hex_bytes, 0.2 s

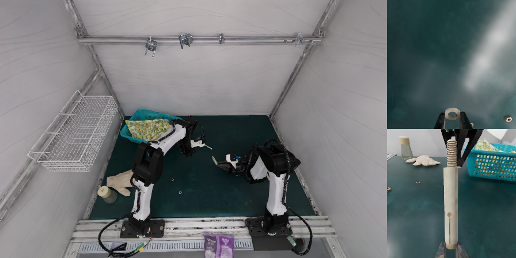R 150 826 432, -98 10 14, 14 -5 99, 10. L -23 786 467, 12 99 -6, 44 -11 -89, 14. Camera 882, 0 76 65, 100 -1 0

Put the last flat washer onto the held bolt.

800800800800800800FFF8C78C970C7AE89863EFFF
